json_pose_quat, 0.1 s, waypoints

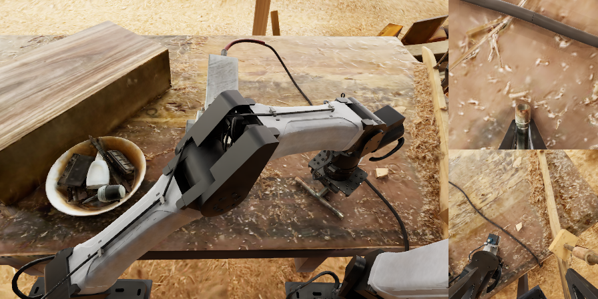R 240 -387 307, 38 -24 -89, -55 -84 0, 95. L 252 -259 14, 15 -19 -97, -76 -65 1, 14. Camera -77 1 542, 63 -1 -77, 1 -100 2
{"right": {"position": [0.240, -0.387, 0.307], "rotation": [0.065, 0.932, -0.279, 0.221], "gripper": 0.095}, "left": {"position": [0.252, -0.259, 0.014], "rotation": [0.054, 0.902, -0.415, 0.108], "gripper": 0.014}}

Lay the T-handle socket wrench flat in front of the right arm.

{"right": {"position": [0.240, -0.386, 0.307], "rotation": [0.065, 0.934, -0.274, 0.221]}, "left": {"position": [0.261, -0.268, 0.016], "rotation": [0.061, 0.898, -0.415, 0.132], "gripper": 0.007}}
